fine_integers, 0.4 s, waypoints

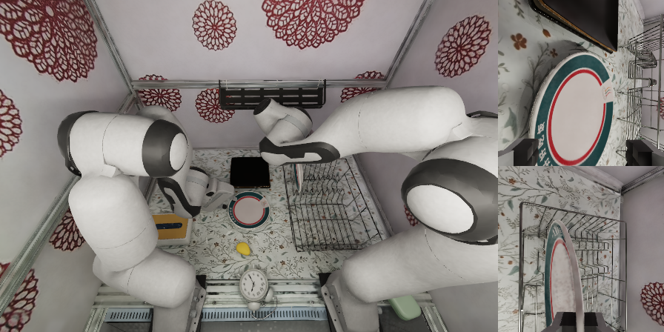R 406 -148 293, -1 -53 -84, 0 -84 54, 4. L 335 136 84, -1 -78 -63, 1 -63 78, 66. Camera -136 47 897, 64 0 -76, -2 -100 -1
40589,-14828,29313,25770,-75,-89,350,33455,13633,8352,22461,56,-197,6601

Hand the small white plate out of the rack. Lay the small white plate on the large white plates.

38814,-13373,36118,27945,-71,-63,0,35070,13871,13968,19978,1,-260,6617
